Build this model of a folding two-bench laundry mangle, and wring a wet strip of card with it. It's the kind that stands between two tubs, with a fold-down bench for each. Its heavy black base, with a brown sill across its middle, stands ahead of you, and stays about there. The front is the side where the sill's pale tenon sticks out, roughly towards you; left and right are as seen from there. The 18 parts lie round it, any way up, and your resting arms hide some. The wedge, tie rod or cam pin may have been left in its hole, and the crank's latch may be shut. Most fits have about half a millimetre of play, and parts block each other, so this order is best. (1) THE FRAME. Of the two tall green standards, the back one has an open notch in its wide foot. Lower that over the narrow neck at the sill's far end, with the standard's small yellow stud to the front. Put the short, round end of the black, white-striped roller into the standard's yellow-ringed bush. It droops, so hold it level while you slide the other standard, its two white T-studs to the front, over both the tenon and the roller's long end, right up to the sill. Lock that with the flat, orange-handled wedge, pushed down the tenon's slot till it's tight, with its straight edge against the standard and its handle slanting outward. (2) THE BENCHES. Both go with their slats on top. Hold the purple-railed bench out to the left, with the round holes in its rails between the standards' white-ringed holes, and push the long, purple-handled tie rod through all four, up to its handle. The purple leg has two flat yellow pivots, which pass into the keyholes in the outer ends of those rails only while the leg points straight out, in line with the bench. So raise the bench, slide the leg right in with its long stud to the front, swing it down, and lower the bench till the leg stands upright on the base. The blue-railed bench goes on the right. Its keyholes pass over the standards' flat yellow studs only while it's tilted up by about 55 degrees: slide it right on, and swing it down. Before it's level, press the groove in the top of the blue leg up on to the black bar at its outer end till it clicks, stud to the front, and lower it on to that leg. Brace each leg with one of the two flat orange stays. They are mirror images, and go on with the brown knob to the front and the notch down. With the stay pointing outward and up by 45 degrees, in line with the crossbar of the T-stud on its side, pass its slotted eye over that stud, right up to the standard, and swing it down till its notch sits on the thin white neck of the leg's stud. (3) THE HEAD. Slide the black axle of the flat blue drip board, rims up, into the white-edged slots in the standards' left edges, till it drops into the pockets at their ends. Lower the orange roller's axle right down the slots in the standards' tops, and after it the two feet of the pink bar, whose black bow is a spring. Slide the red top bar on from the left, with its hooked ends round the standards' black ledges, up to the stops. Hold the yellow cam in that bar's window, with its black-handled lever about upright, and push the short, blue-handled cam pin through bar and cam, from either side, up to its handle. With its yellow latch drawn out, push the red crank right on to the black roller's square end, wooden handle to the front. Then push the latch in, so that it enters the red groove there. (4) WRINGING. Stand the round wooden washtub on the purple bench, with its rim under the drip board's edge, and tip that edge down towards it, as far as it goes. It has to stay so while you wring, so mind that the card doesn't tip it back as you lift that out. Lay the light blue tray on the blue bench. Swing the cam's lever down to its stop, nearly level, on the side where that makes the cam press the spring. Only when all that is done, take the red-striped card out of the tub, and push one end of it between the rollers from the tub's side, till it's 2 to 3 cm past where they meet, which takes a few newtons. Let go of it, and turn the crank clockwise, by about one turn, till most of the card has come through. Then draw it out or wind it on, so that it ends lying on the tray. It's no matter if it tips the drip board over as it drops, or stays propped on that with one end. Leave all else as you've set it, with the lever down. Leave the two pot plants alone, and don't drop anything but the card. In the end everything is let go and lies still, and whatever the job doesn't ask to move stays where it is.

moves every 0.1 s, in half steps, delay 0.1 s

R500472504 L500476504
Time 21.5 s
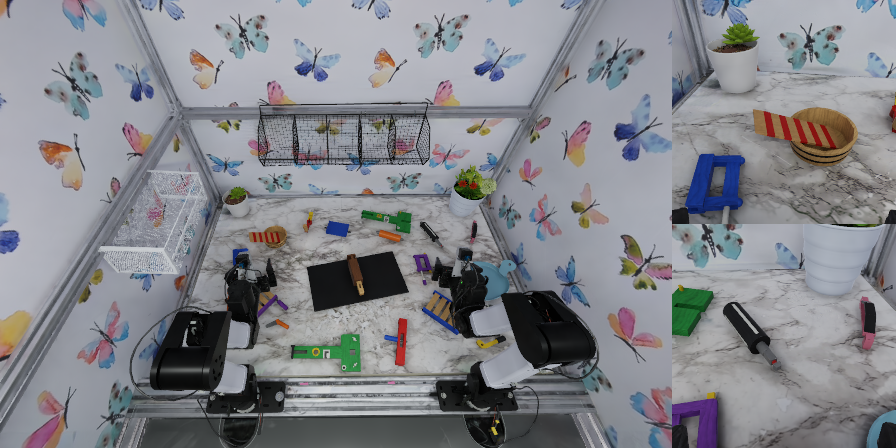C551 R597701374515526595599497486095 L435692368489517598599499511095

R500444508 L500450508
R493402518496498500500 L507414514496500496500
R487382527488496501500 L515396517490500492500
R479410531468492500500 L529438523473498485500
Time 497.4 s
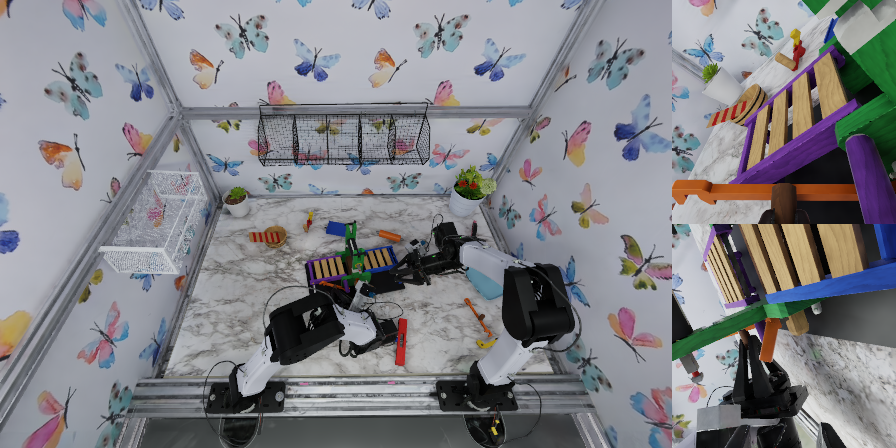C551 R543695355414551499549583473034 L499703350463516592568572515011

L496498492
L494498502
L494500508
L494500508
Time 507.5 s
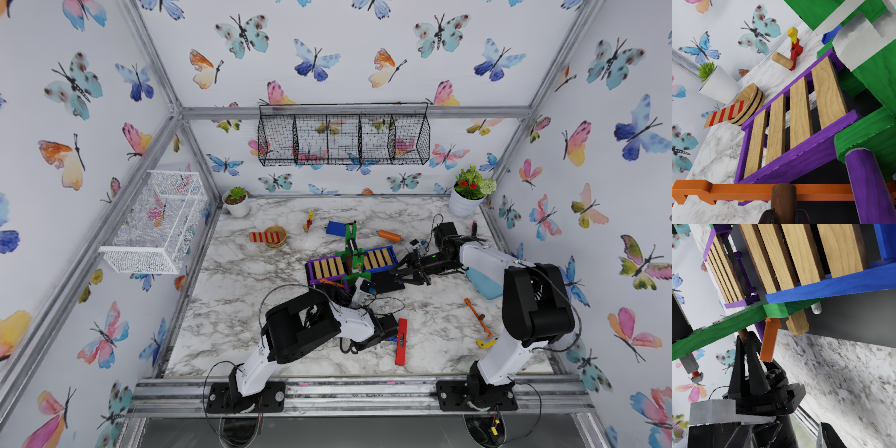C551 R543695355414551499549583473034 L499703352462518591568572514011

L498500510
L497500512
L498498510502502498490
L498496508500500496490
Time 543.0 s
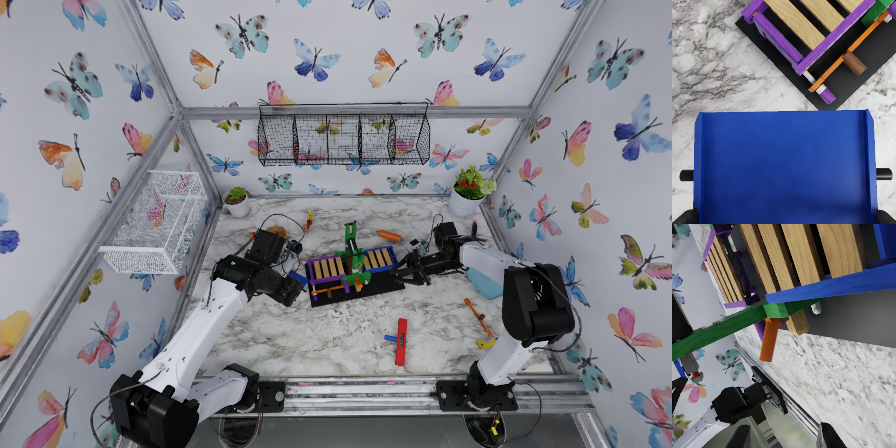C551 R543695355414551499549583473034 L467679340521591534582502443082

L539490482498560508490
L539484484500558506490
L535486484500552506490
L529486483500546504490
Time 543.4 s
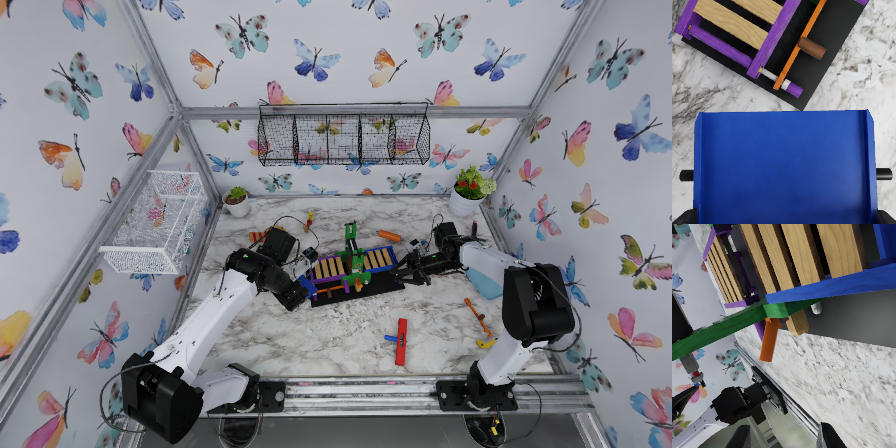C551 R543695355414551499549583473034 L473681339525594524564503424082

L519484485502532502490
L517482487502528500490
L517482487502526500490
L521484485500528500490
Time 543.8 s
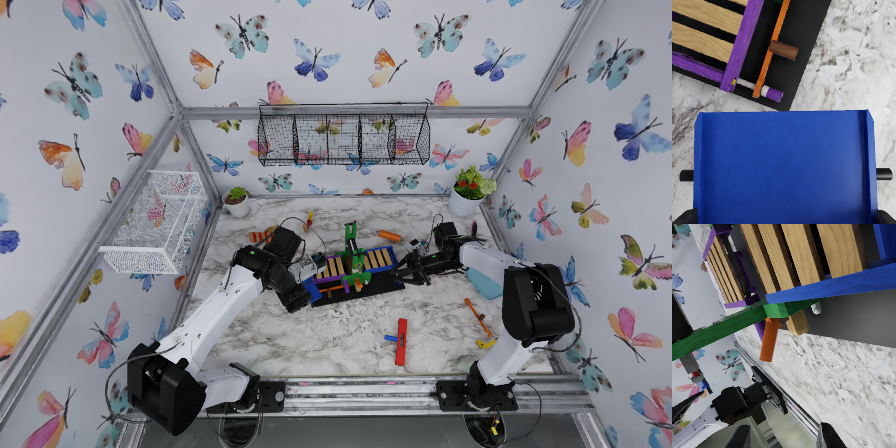C551 R543695355414551499549583473034 L476682338527595519552503415082

L521484485500530500490
L519484485500528500490
L513482489502520500490
L508482490502514498490
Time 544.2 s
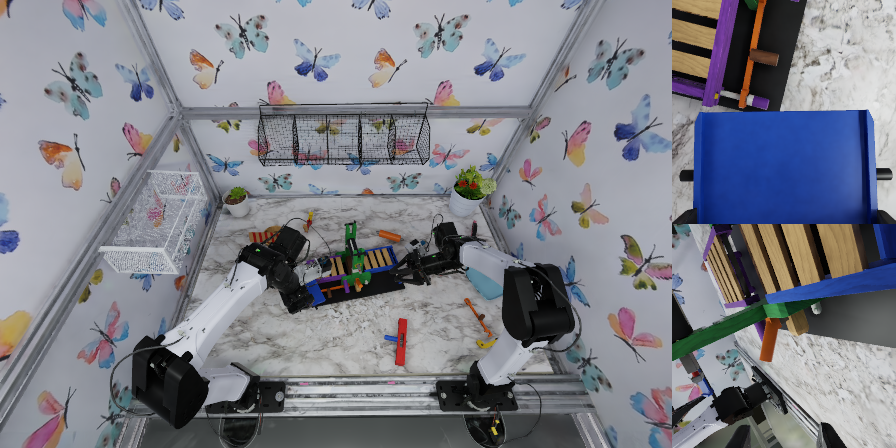C551 R543695355414551499549583473034 L478682337528595515542502409082

L504480492502508498490
L502480492502506498490
L502480492502506498490
L502480492502506498490
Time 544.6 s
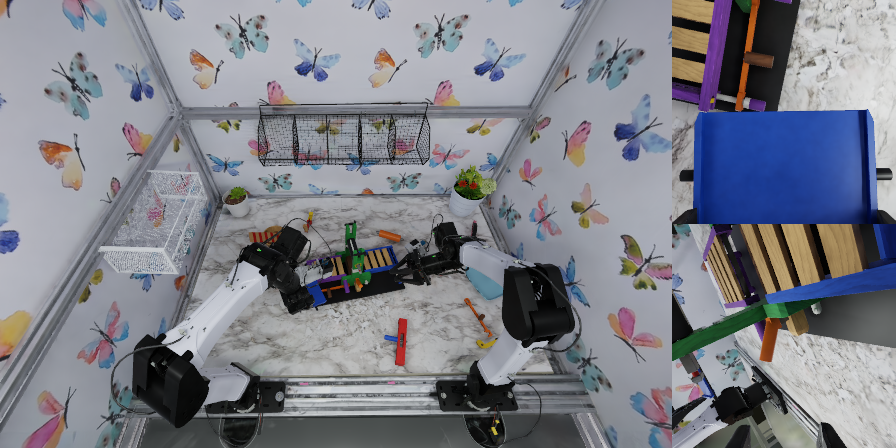C551 R543695355414551499549583473034 L479682336528595514540502408082

L502482494
L502488494
L500492494
L500494496
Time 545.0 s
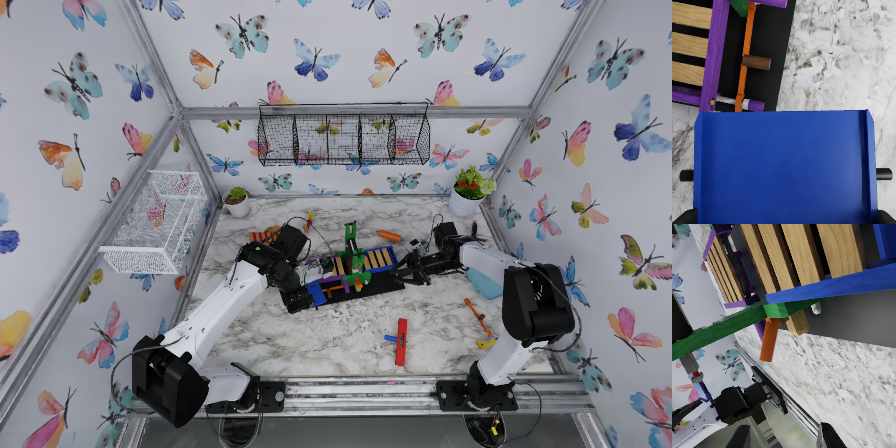C551 R543695355414551499549583473034 L479681336528595514538502408082

L500494498
hold
hold
L512502497500516502490
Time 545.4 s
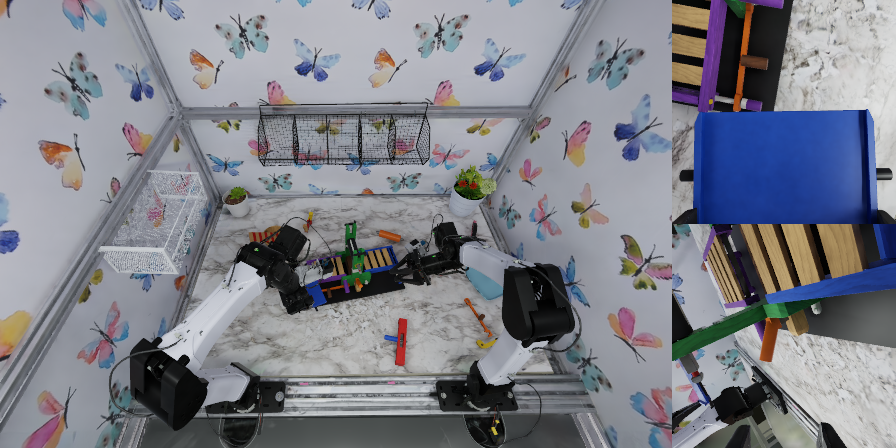C551 R543695355414551499549583473034 L479680335529595514538502407082

L524506491498532502490
L535510486496544502490
L537518484492550504490
L537522480490554504490
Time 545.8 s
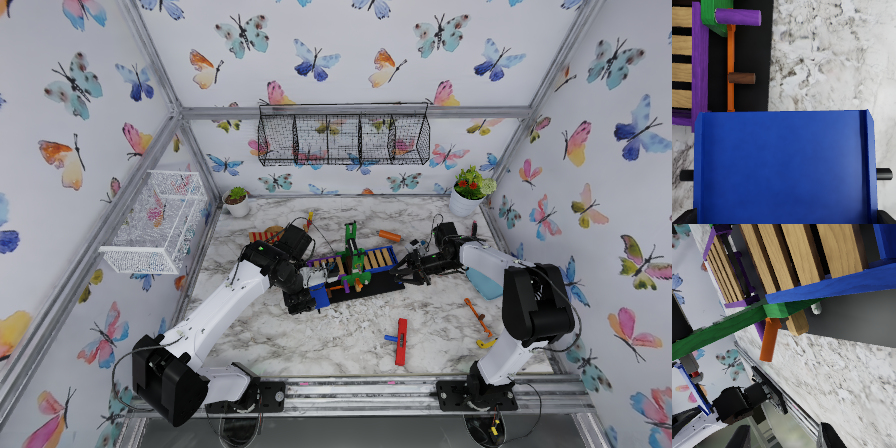C551 R543695355414551499549583473034 L483679334531595510523503403082

L537520478490556504490
L537520476492556502490
L535520474490556500490
L533520472490556500490
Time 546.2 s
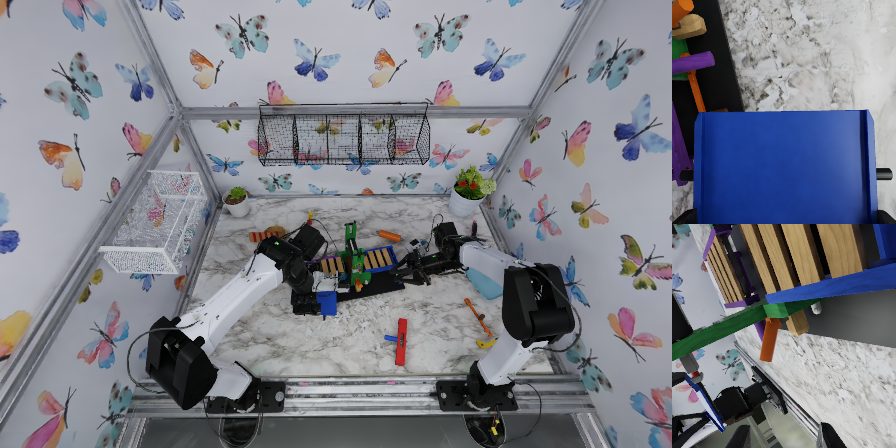C551 R543695355414551499549583473034 L490681331531595499496501400082

L533520472490556500490
L534520468490556498490
L534520466488556497490
L532520465488556495490
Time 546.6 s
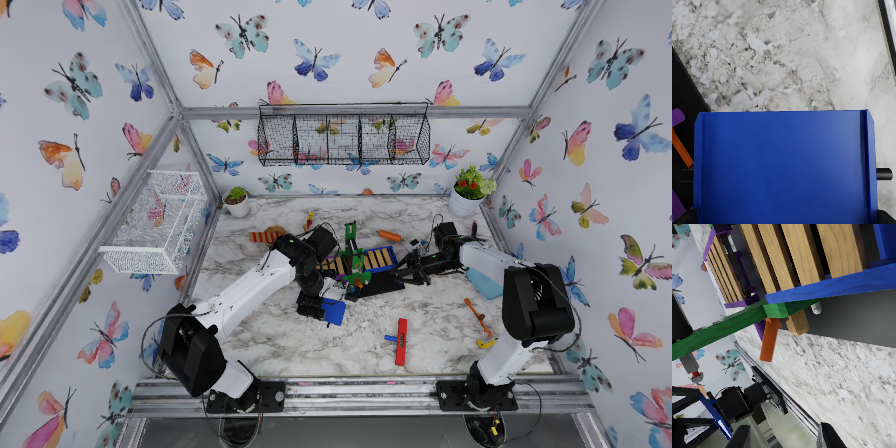C551 R543695355414551499549583473034 L496683327531594489468499405082

L532520465488556495490
L530522461486556495490
L530522459486556495490
L528522457484556493490
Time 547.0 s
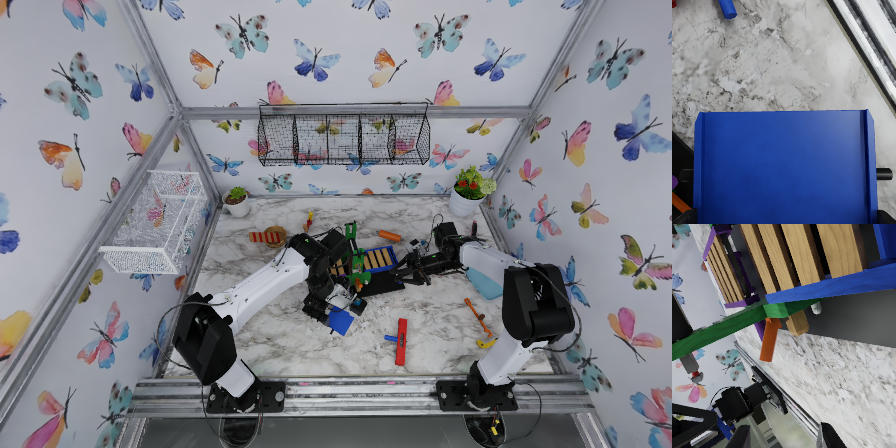C551 R543695355414551499549583473034 L501684323529593478443499418082

L526520457484554493490
L526520457484554493490
L526520455484554491490
L530524457484554489490
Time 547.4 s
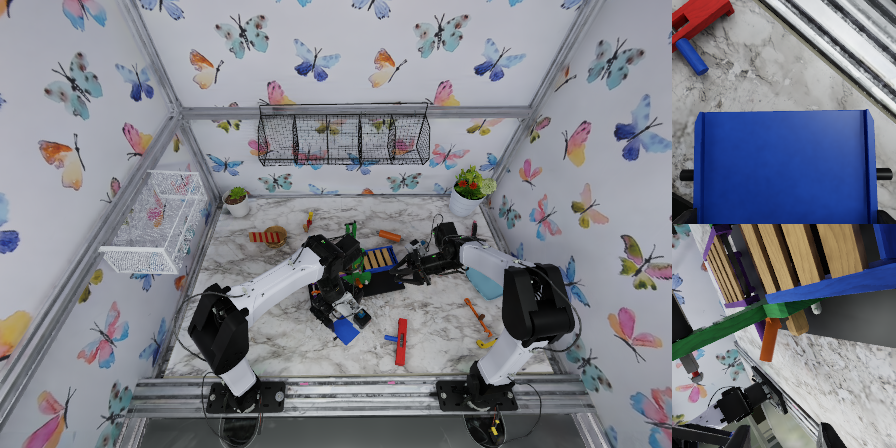C551 R543695355414551499549583473034 L507686318526591468422500437082

L532528459485554487490
L539546474488542489490
L545564484490532492490
L548576496492522494490
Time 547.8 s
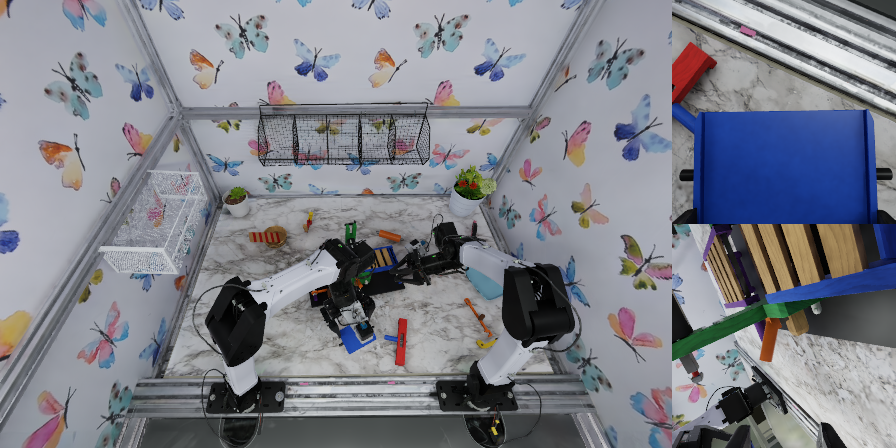C551 R543695355414551499549583473034 L513690313523588459409504459082

L542590500492514498490
L530592499490508502490
L518588497490504504490
L504572490490502506490
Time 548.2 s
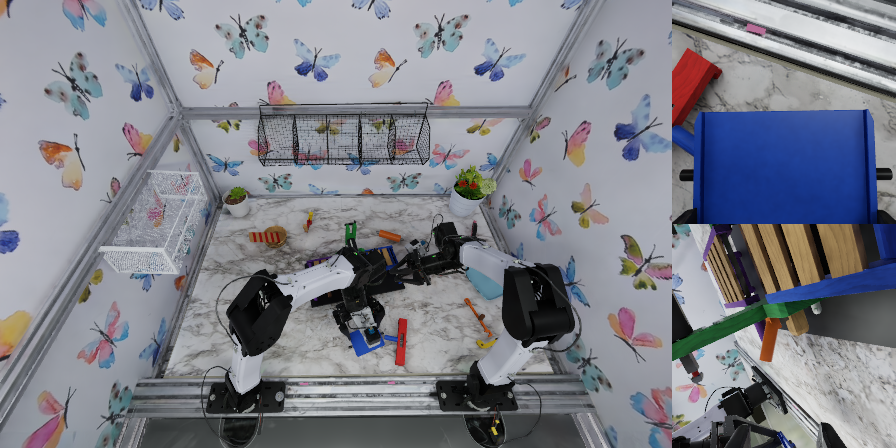C551 R543695355414551499549583473034 L520701314522588457406506466082

L495564486490500508490
L489558483490500508490
L487558481488500509490
L485558481488500509490
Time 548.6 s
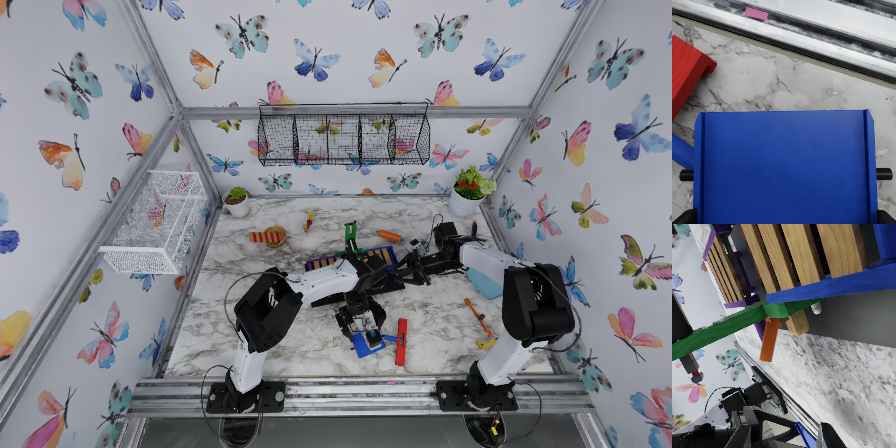C551 R543695355414551499549583473034 L521707315522588457406507467082

L483552481488500509490
L483542479488500509490
L483540481488498509490
L483542481488498509490
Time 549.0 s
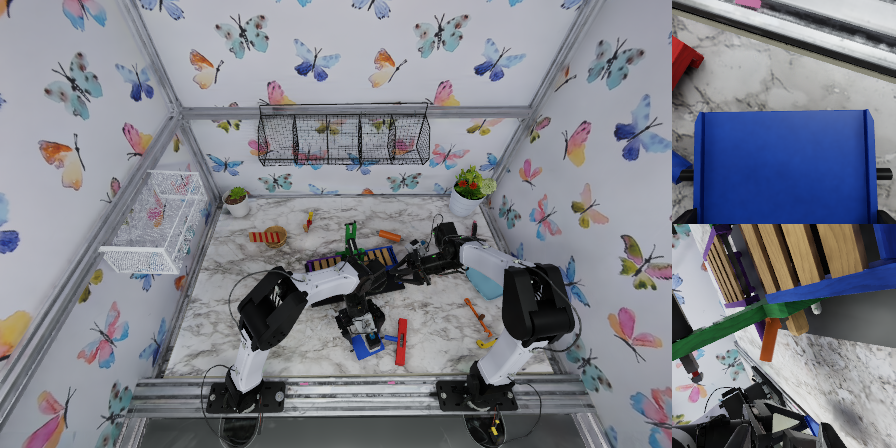C551 R543695355414551499549583473034 L521711315521587456406506467082

L481544479487498511490
L481546479487498511490
L481540479487498511490
L481534479487498511490
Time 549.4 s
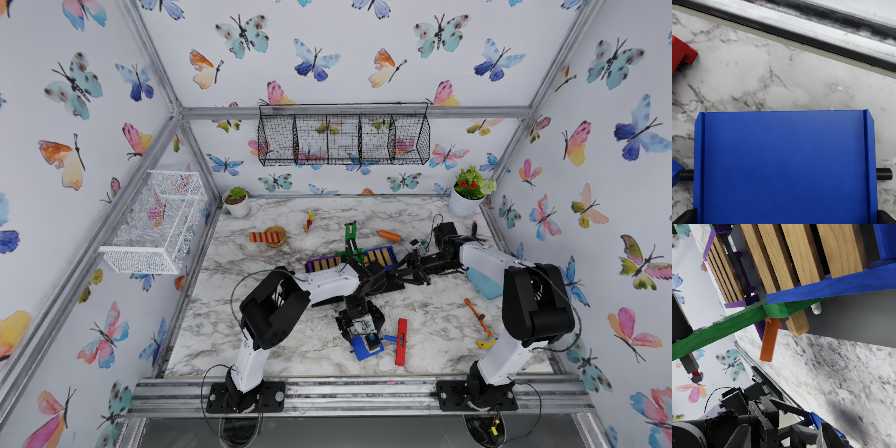C551 R543695355414551499549583473034 L521713315521587456406506467082

L481530479487498511490
L481528479488498509490
L481528479487498511490
L479528479487498511490
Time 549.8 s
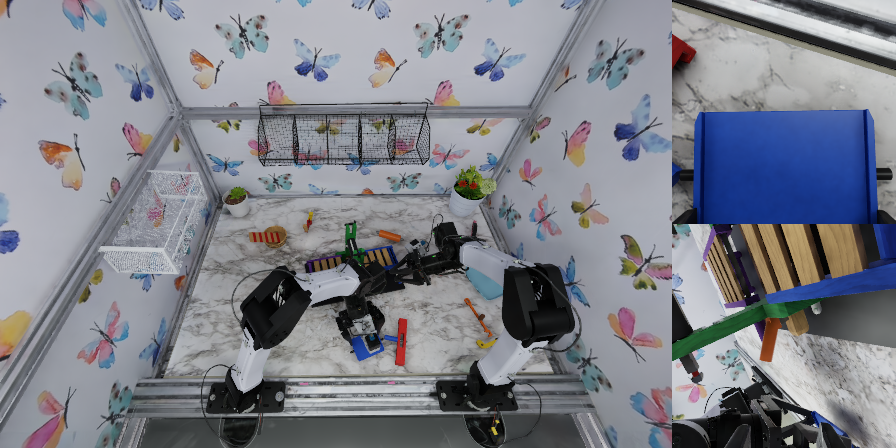C551 R543695355414551499549583473034 L522714315521587456406506467082

L483524481490498510490
L487512485492500506490
L494502494
L496500498
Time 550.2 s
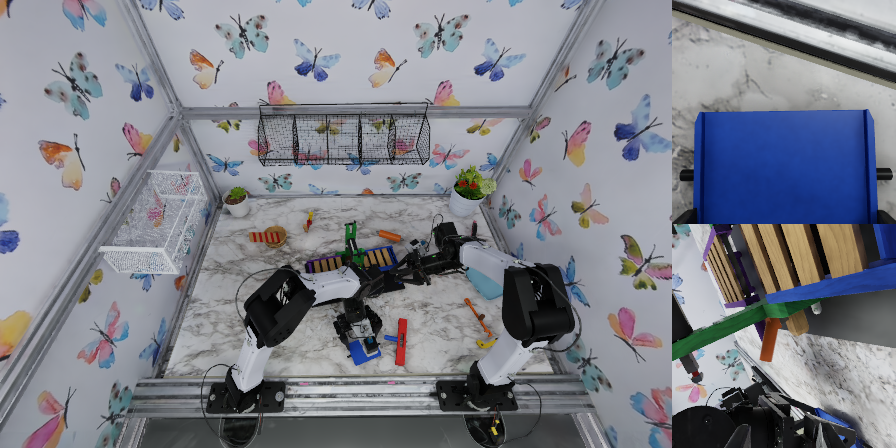C551 R543695355414551499549583473034 L519717312518586452406501467082

L496500498
hold
hold
hold
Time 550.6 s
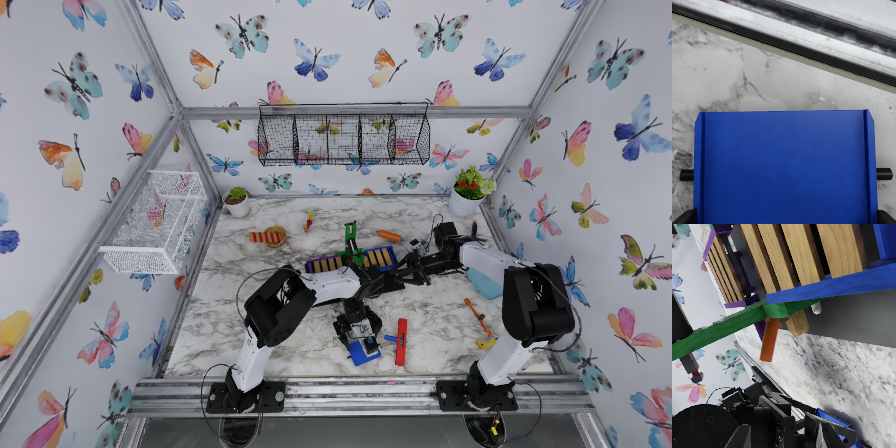C551 R543695355414551499549583473034 L519717312518586451406501466082

hold
hold
hold
hold
L502500502500500500514
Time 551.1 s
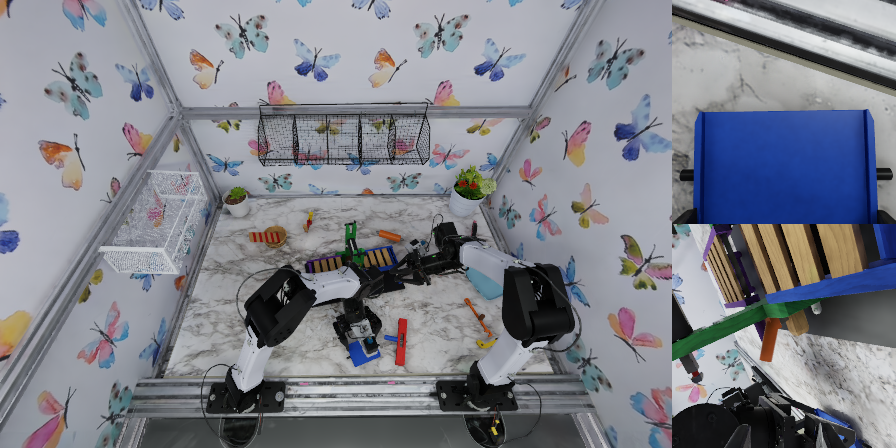C551 R543695355414551499549583473034 L519717312517585451406500466082

L504500502502500498513
L504500502502500498512
L504500502
L488482505498502502500
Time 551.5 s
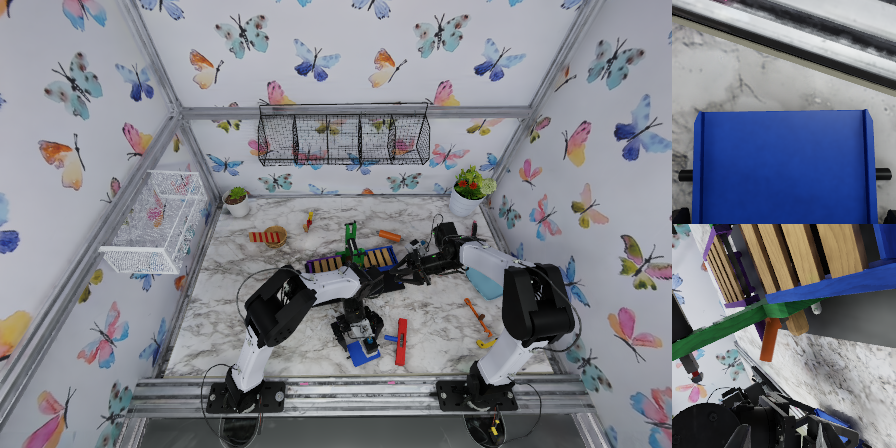C551 R543695355414551499549583473034 L519717312517585451406500466093

L474464507496502508500
L481448519499488514500
L492440534505472518500
L497446524509462526500
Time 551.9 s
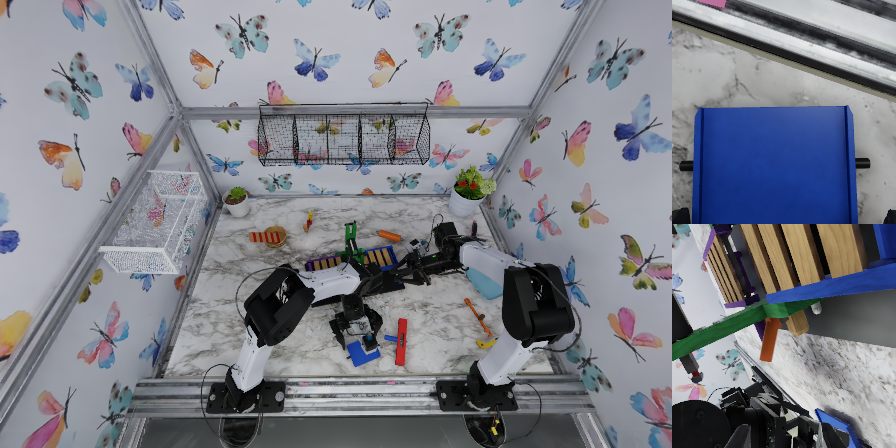C551 R543695355414551499549583473034 L518714313515585449406496465093

L496454510510456533500
L492460498512454535500
L494458494514452535500
L500456496517452531500
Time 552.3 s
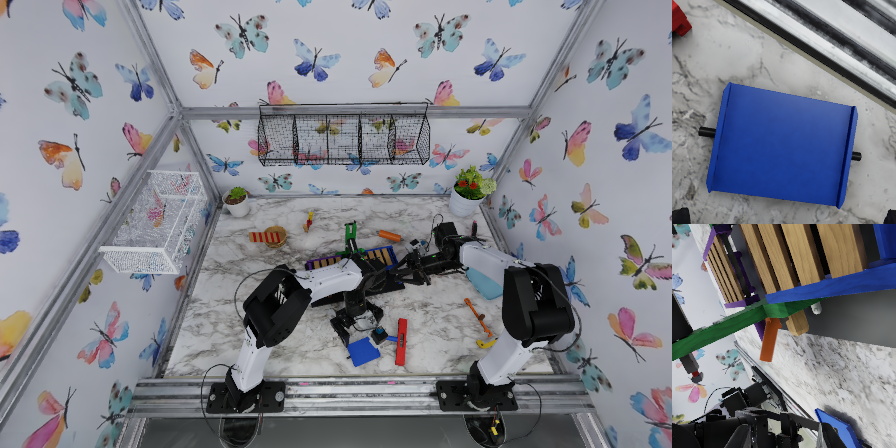C551 R543695355414551499549583473034 L518710314511588453416483448093

L502456500519448529500
L500456502521446529500
L500456502521446527500
L500454502523446525500
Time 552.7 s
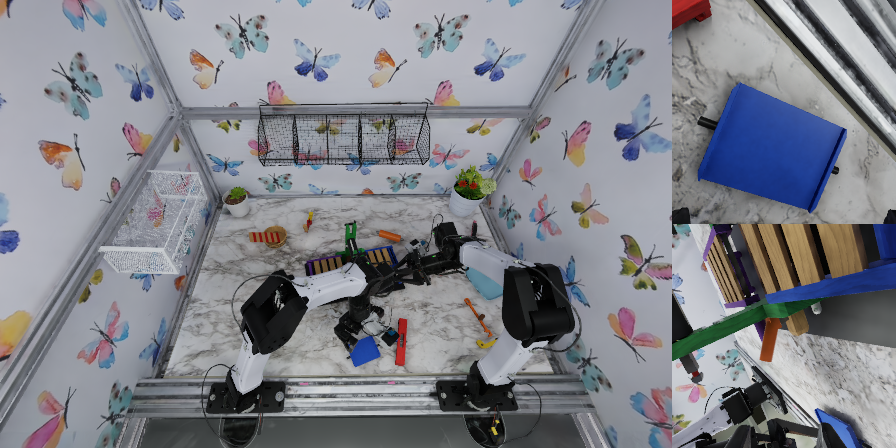C551 R543695355414551499549583473034 L518707312506591460433474430093

L500454502523446523500
L500452502525444521500
L500452504525444519500
L500452504527442517500
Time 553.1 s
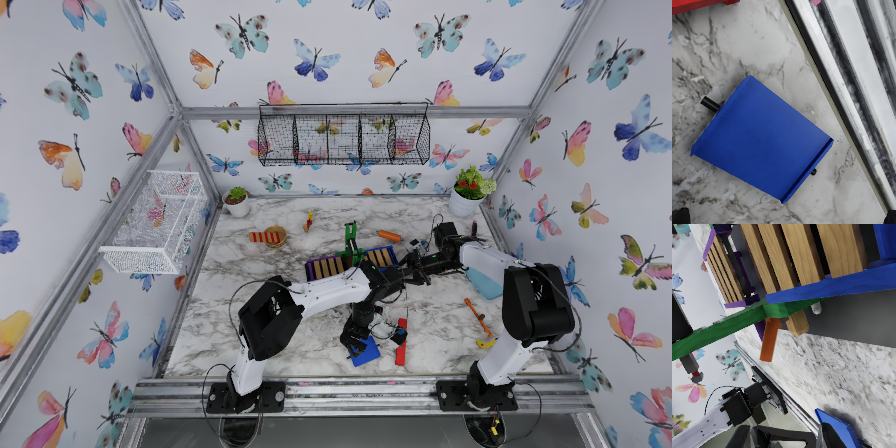C551 R543695355414551499549583473034 L519703310502594467456471415093

L502452506527442515500
L502452506527442513500
L502450506527442511500
L500448506530440507500
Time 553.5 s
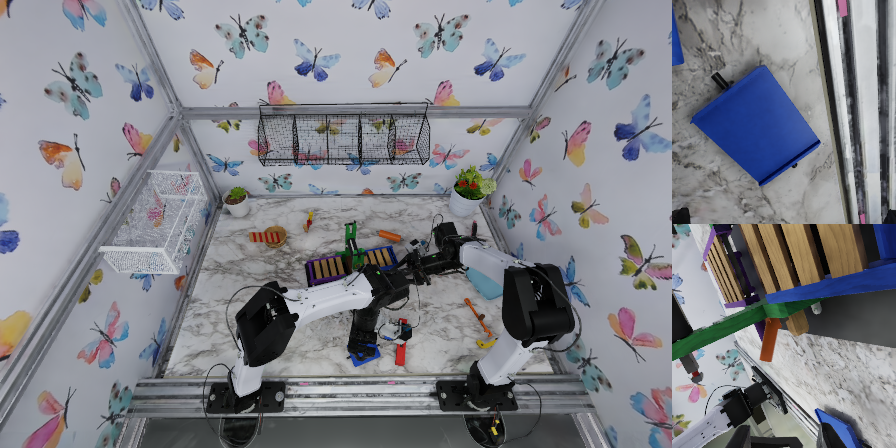C551 R543695355414551499549583473034 L519699308499597475482476405093

L500448506530440507500
L500446506530440503500
L502448508530440501500
L501456512526456499500
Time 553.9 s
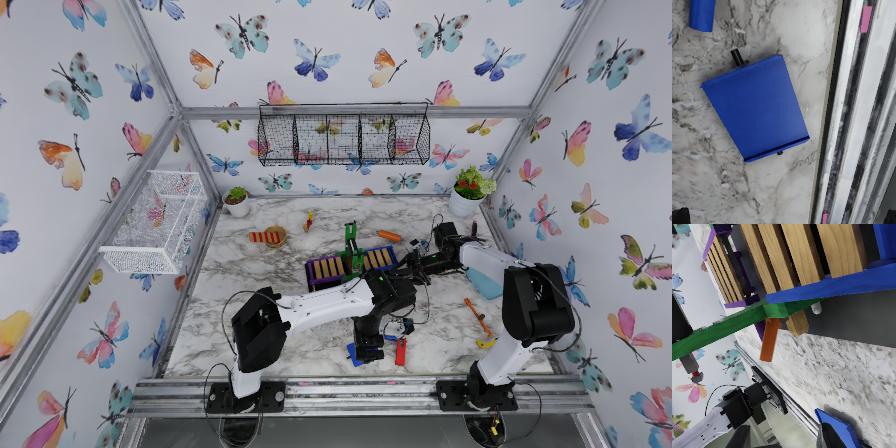C551 R543695355414551499549583473034 L519695307498599484508484402093

L501464516520470497500
L503472518516482495500
L503474516514490495500
L503474516514494493500
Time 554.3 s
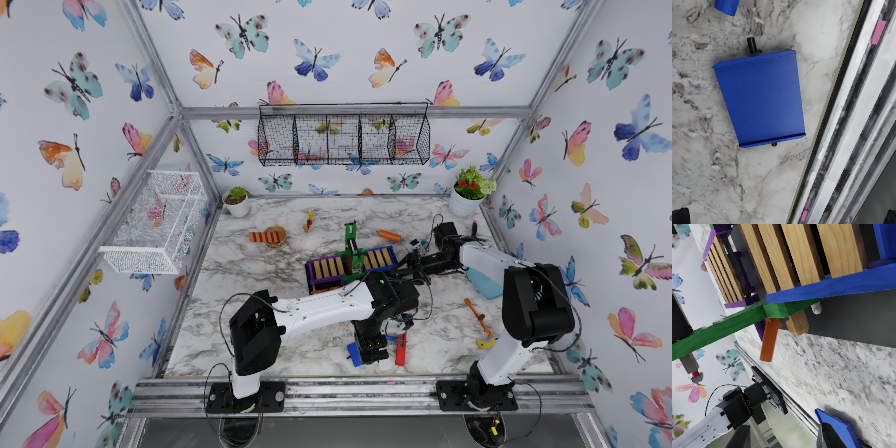C551 R543695355414551499549583473034 L519693306497599488522488403093

L505474516514496493500
L505478514512498493500
L506484508508500494500
L504494504
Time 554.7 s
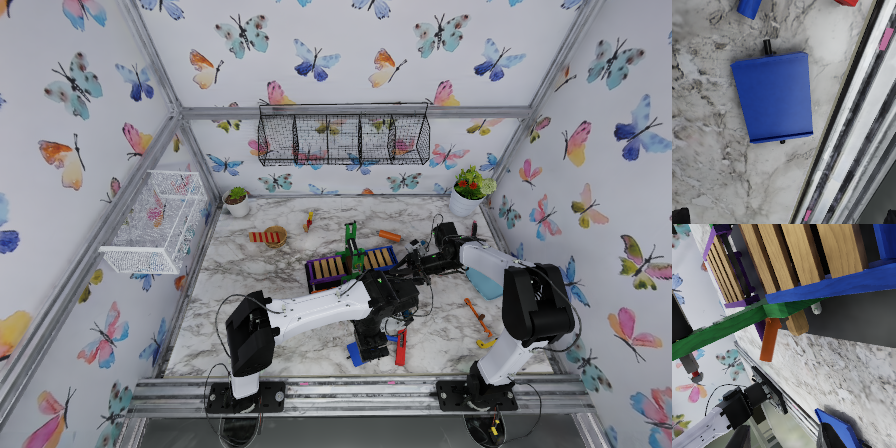C551 R543695355414551499549583473034 L519690308499600492524493403093

hold
hold
hold
hold
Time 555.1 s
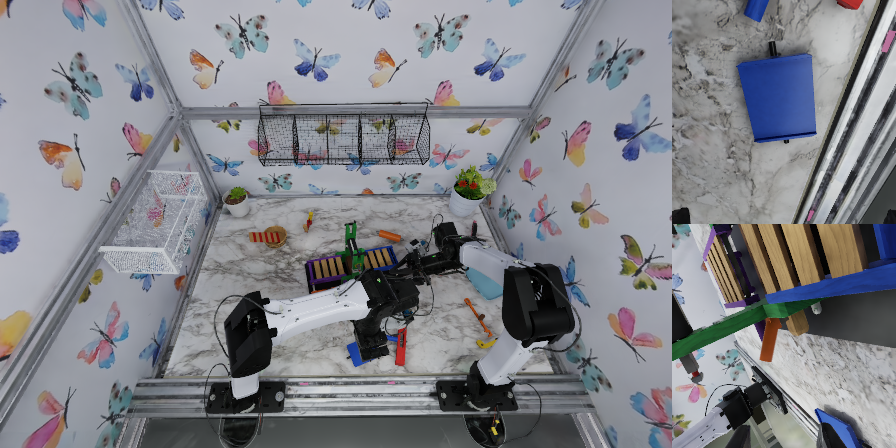C551 R543695355414551499549583473034 L519690308500600494524494403093

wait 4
L502496496504484500500
L502490494510468500500
L504490492514456503500
L504490494516448503500
L502498498518444505500
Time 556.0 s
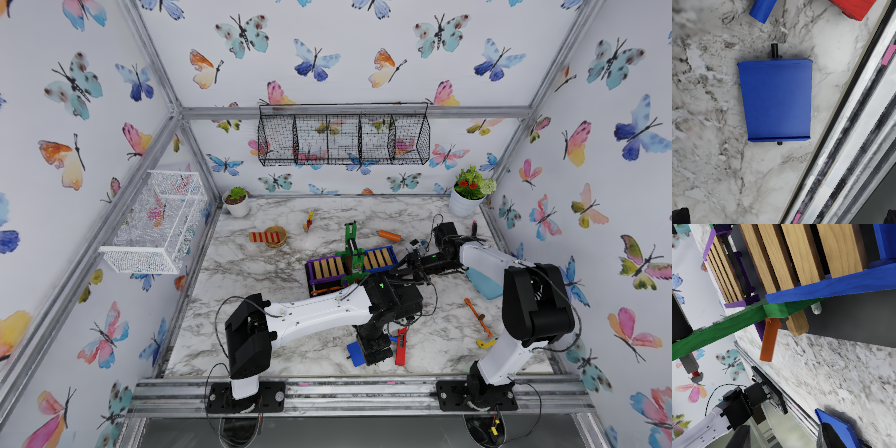C551 R543695355414551499549583473034 L520690306500600498535498407093

L500506500518440507500
L500514500520440507500
L500520500520440507500
L502526500522440509500
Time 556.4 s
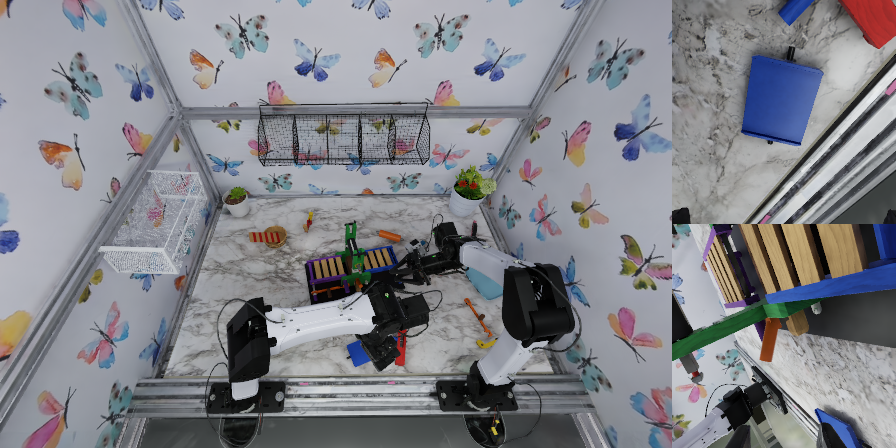C551 R543695355414551499549583473034 L521689305498600505558505419093

L500532502522440509500
L500538502522440509500
L500536502524440507500
L498536502526440505500
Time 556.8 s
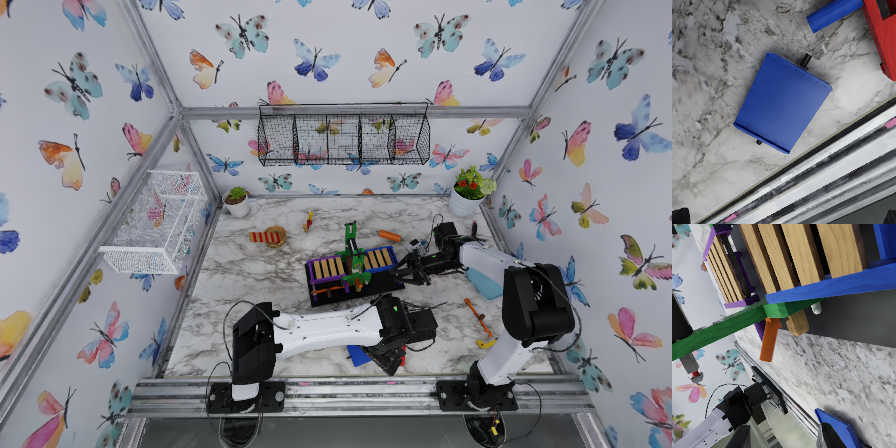C551 R543695355414551499549583473034 L522691303495599513577512438093

L496536502526440505500
L494536502526440503500
L492538504528440503500
L492538504528442503500
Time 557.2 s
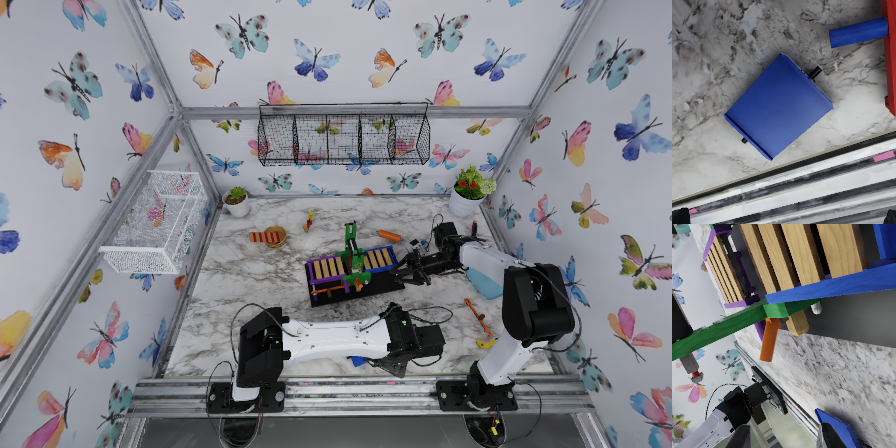C551 R543695355414551499549583473034 L524693301493597521591515462093

L490540504530442503500
L490538504530444501500
L490536504532444498500
L490534502532446496500
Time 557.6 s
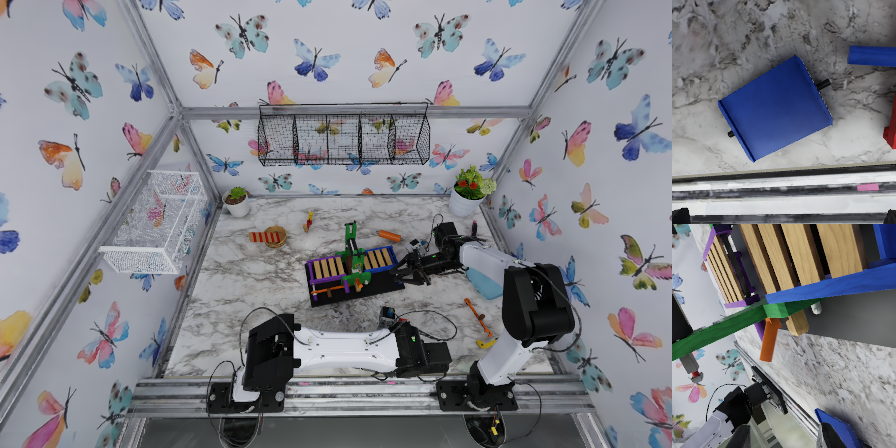C551 R543695355414551499549583473034 L525696299489595530598515488093

L488534503532446496500
L486536501532448496500
L484536503530452495500
L488536501530456493500
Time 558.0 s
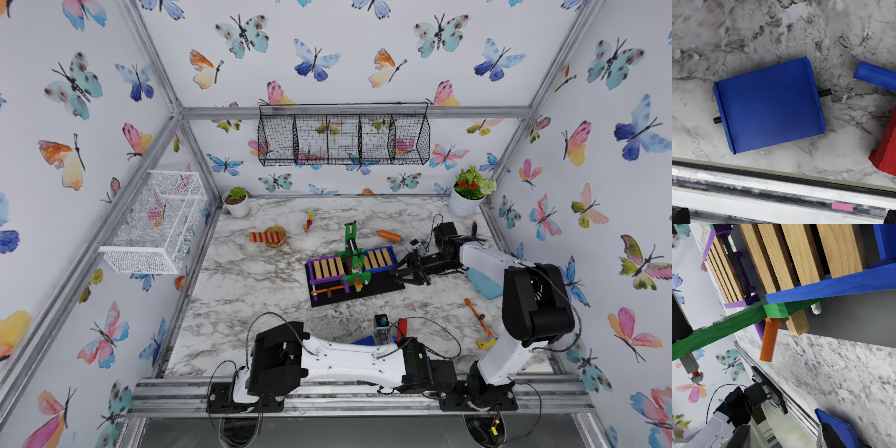C551 R543695355414551499549583473034 L526699297488592538599507514093

L490538502528460493500
L486542509524472499500
L477544519518480505500
L473542525514488511500
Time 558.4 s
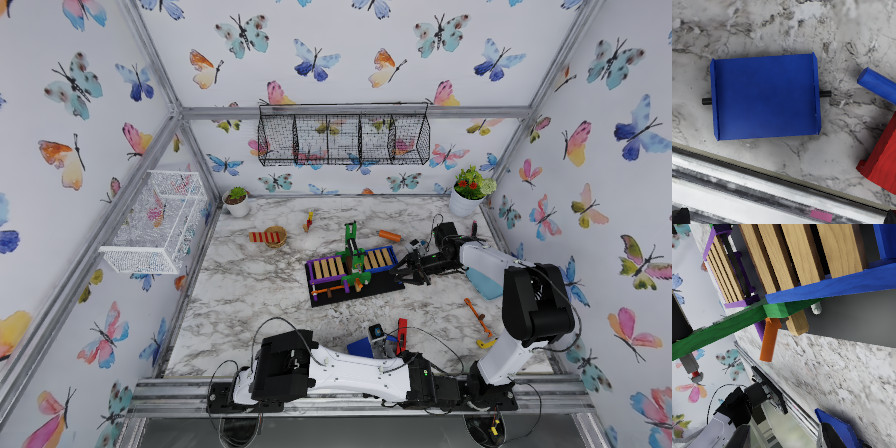C551 R543695355414551499549583473034 L527702295489589544595497530093

L473538525510492510500
L473536525509494512500
L471536527507496514500
L473534527507496514500
